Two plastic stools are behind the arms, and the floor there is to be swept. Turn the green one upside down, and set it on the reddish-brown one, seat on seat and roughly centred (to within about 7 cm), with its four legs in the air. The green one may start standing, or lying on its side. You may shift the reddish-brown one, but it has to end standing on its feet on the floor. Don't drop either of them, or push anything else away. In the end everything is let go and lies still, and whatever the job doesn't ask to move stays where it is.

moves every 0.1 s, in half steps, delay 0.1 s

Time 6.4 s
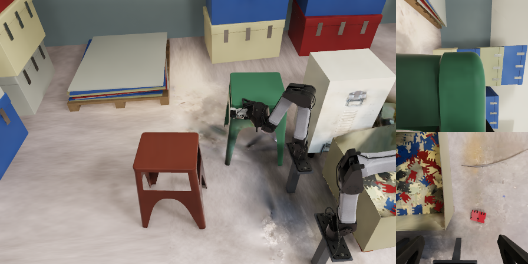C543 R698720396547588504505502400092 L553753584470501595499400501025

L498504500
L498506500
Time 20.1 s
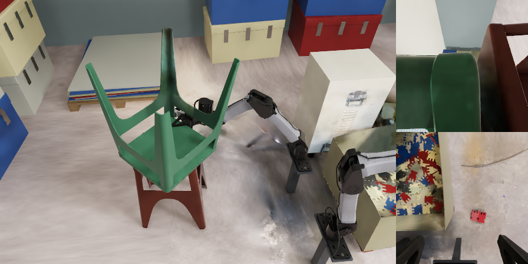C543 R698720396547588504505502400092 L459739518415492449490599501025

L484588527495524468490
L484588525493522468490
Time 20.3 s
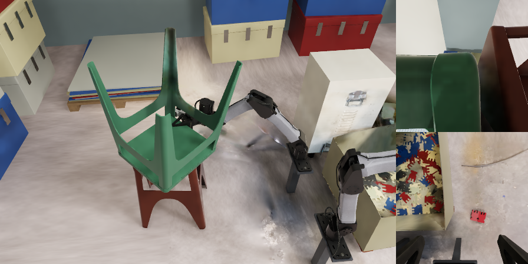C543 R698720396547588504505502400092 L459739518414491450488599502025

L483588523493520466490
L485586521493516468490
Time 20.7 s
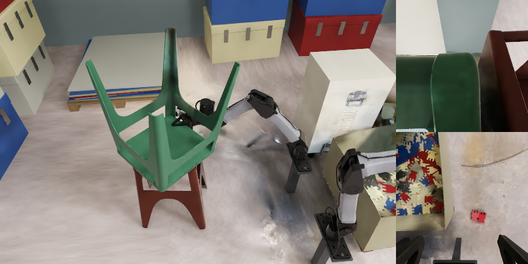C543 R698720396547588504505502400092 L459739519412491454489599502025

L486584517493512468490
L486584517493510468490
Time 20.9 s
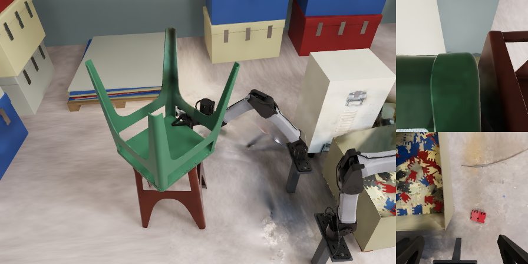C543 R698720396547588504505502400092 L459739519412491454489599502025

L486584517493510468490
L486584517493510468490
L486584517493510468490
L486584517493510468490
L486584517493510468490
L486584517493510468490
L500500500500500500490
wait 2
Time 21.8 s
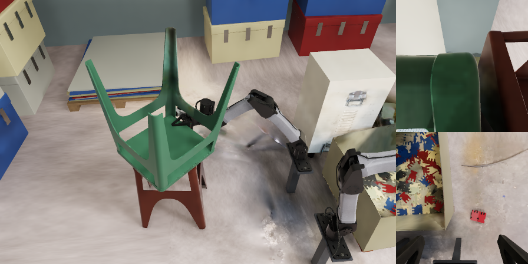C543 R698720396547588504505502400092 L459739519412491454488599503025

hold
L498504502
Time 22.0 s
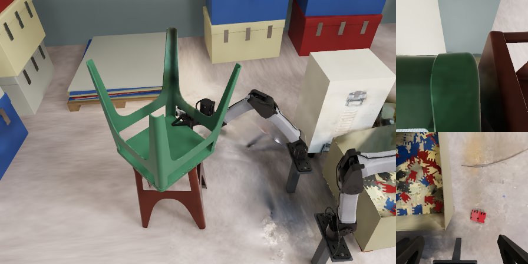C543 R698720396547588504505502400092 L459739519412490454488599503025

L498504502
L498512502497500493490
L497518503498500491490
L495526503497500487490
L495536505495500485490
L494544507494500480490
L492554509495500476490
L492560509493500474490
L492568510492500472490
L492572510492500470490
L489578512493500468490
L490580510491500465490
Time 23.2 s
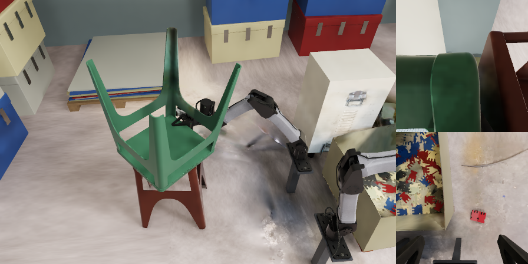C543 R698720396547588504505502400092 L459739519412491454488599503025

L489582512491500465490
L491584512491500467490
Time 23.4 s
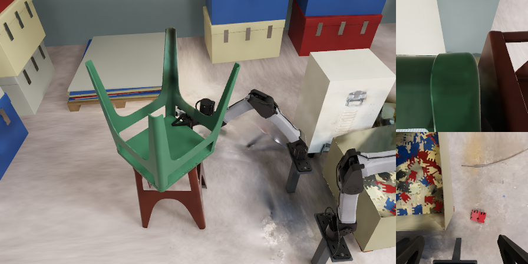C543 R698720396547588504505502400092 L459739519412491454489599503025

L491584512493500468490
L491584512493500468490
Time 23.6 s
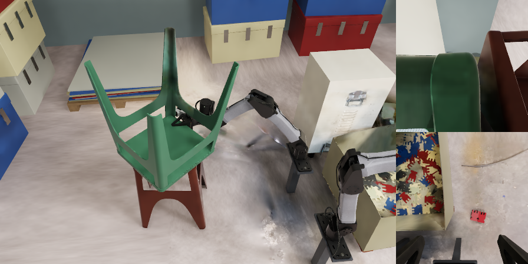C543 R698720396547588504505502400092 L459739519412492454490599503025

L492584510493500468490
L492584510493500468490
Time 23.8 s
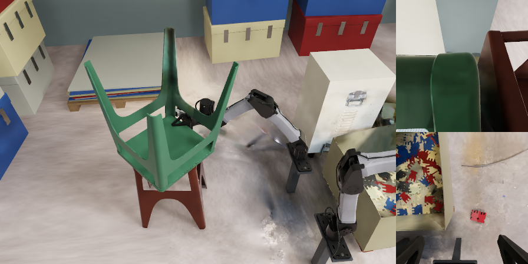C543 R698720396547588504505502400092 L459739519412492454490599503025

L492584510492500470490
L491584512492500470490
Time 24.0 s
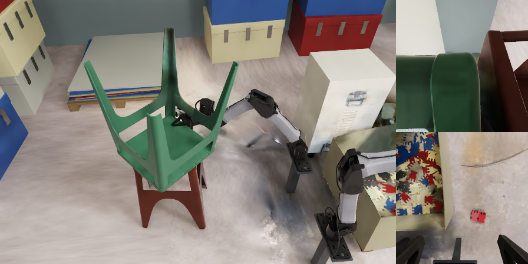C543 R698720396547588504505502400092 L459739519412492454490599502025

L492584510492500470490
L492584510492500470490
L492584510492500470490
L491584512492500470490
L492584510492500470490
L492584510492500470490
L492584510492500470490
L492584510493500468490
L500500500500500500490
hold
L500504502
L499506504
L501480506487502501490
L502454509476502505490
L502438511470502506490
L502420511468500507490
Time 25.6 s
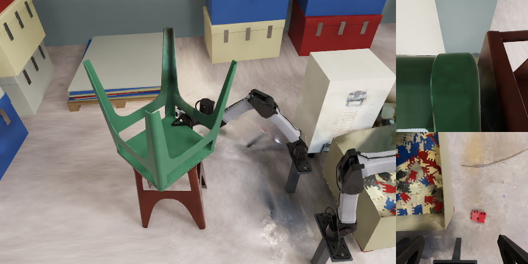C543 R698720396547588504505502400092 L459739520411492456492600498025

L503418507476498507490
L502414500484496509490
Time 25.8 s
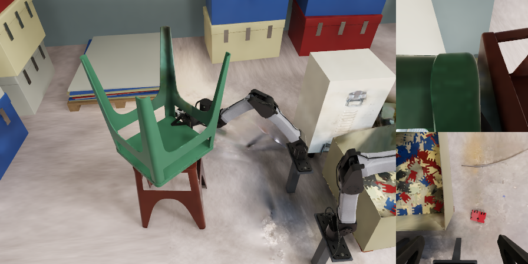C543 R698720396547588504505502400092 L459740521410493457496600493025

L503418497492494507490
L503424495499492504490
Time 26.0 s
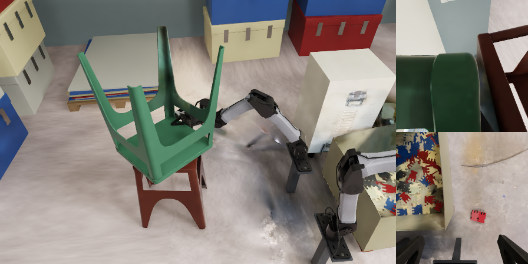C543 R698720396547588504505502400092 L458741521409494458499599488025

L507418495503490503490
L511412498506488501490
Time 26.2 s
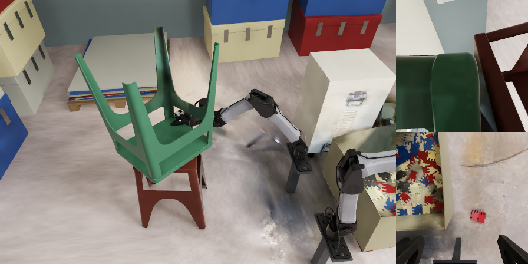C543 R698720396547588504505502400092 L458742522409498458504599486025

L509412523507488508490
L511410543509488516490
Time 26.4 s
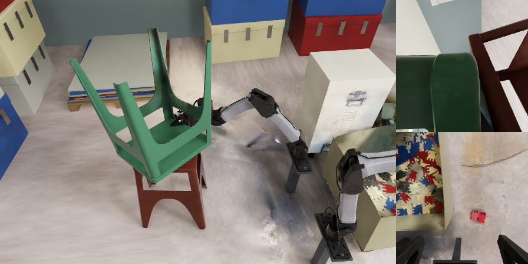C543 R698720396547588504505502400092 L457743522409502458509598485025

L512418548513490525490
L509430551514492530490
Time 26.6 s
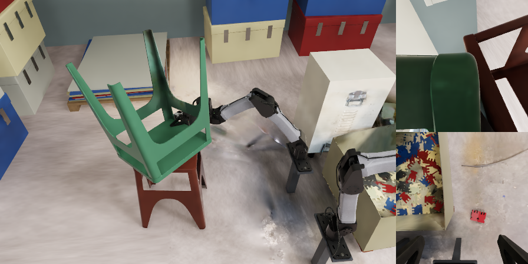C543 R698720396547588504505502400092 L458743523411505455513598485025

L504444546510496529490
L500458539509500526490
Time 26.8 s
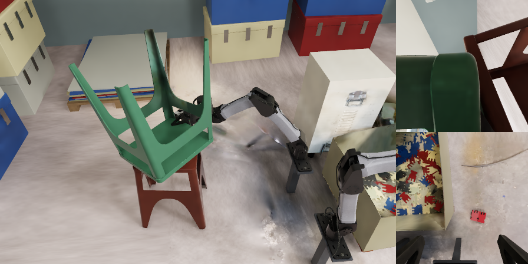C543 R698720396547588504505502400092 L459744524411504454511598487025

L498464536507502522490
L499472534506502518490
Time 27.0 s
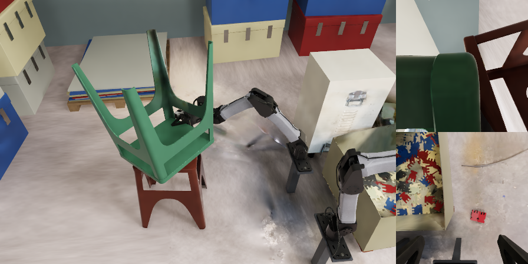C543 R698720396547588504505502400092 L459745525412502453509599488025

L501478533503502515490
L501484531501502513490
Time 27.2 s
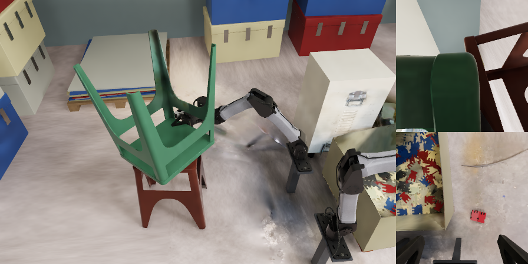C543 R698720396547588504505502400092 L459745525412501452507599490025

L501488531500504510490
L501492531498504508490
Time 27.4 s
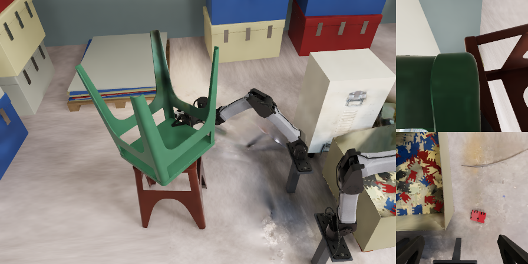C543 R698720396547588504505502400092 L459746525412500452504600492025

L500498531497504505490
L500504531
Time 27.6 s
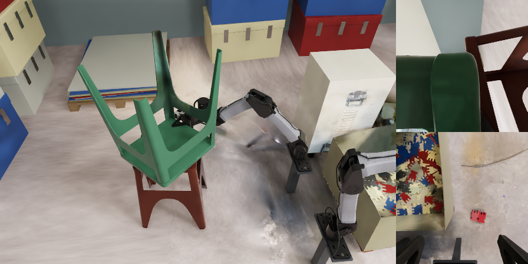C543 R698720396547588504505502400092 L459746525412499452502600494025

L500512531500504498490
L500522531505504495490
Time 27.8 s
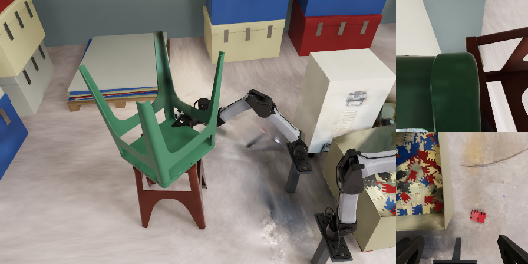C543 R698720396547588504505502400092 L459747525412498452501600495025

L500524531506504493490
L501528531506504491490
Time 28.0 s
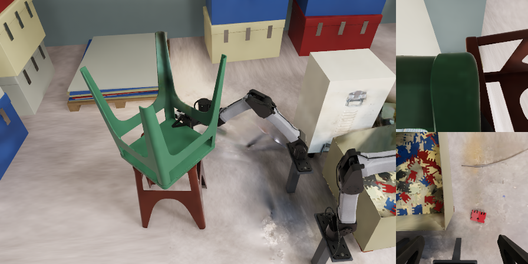C543 R698720396547588504505502400092 L459747525412498452500600497025

L501526531506504491490
L501526531506504491490
L501526531506504491490
L501526531506504491490
L501526531506504491490
L500526531506504491490
L500524529506504491490
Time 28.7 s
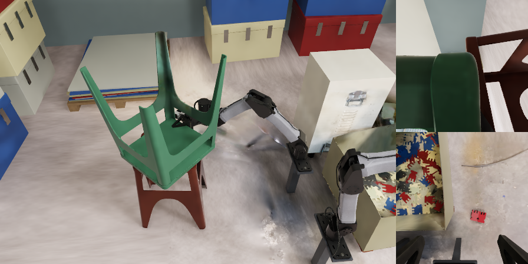C543 R698720396547588504505502400092 L459747525412499452500600497025

L500524529504504493490
L500524527504504493490
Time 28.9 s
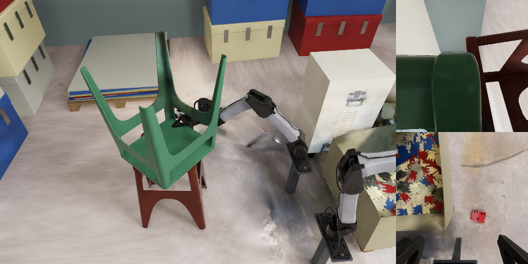C543 R698720396547588504505502400092 L459747525413499451500600498025

L500524527502506492490
L500522527501506494490
